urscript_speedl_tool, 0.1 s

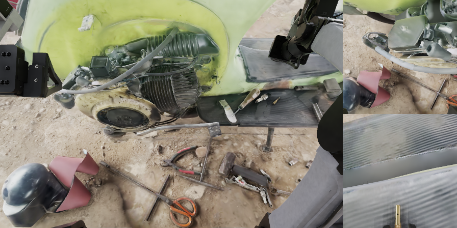R 368 413 481, 23 76 61, 94 0 -34, 17. L -257 249 213, 0 89 45, 100 0 1, 92. Camera 755, 0 86 52, 100 0 0

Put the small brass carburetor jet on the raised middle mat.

speedl(in_tool([0.075, 0.001, -0.068, -0.01, 0.03, 0.01]), a=5) # right
rq_move(209) # right
speedl(in_tool([0.000, 0.000, 0.000, 0.00, 0.00, 0.00]), a=5) # left
rq_move(0) # left
